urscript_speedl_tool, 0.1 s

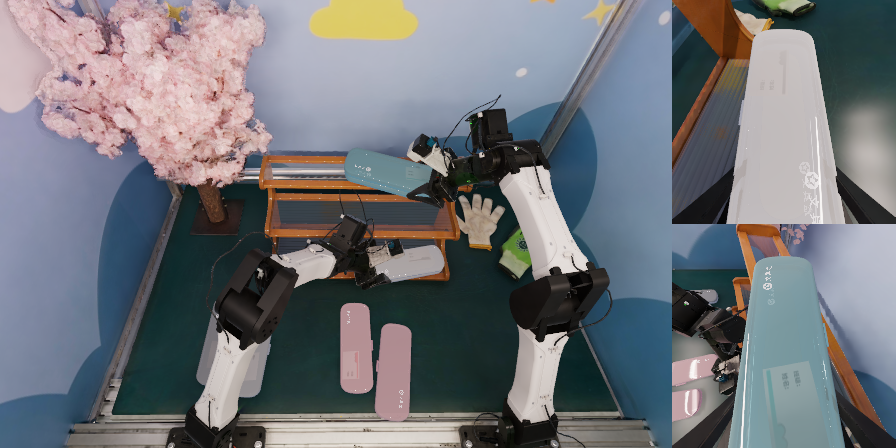R 190 568 587, -69 62 37, 32 -20 93, 71. L 142 830 521, 72 66 22, 17 14 -98, 71. Camera 877, 1 78 63, 100 -2 0

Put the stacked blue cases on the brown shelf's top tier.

speedl(in_tool([0.000, 0.000, 0.000, 0.00, 0.00, 0.00]), a=5) # right
rq_move(154) # right
speedl(in_tool([-0.001, -0.004, -0.004, 0.00, 0.00, 0.00]), a=5) # left
rq_move(154) # left
